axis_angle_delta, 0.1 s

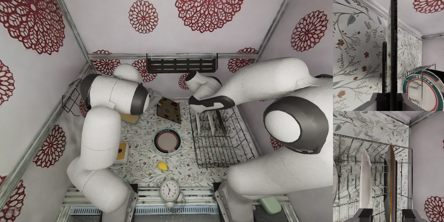R 429 -236 253, -2 -56 -83, -1 -83 56, 32. L 558 101 137, -1 -78 -62, -1 -62 78, 7. Camera -136 47 897, 64 0 -76, -2 -100 -1

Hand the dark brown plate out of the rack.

right position: -0.2 -0.5 -0.5; rotation: -1.00 0.03 -0.01 2.9; gripper: 3.2
left position: 0.1 0.1 0.0; rotation: 0.27 -0.54 -0.80 0.5; gripper: 0.0
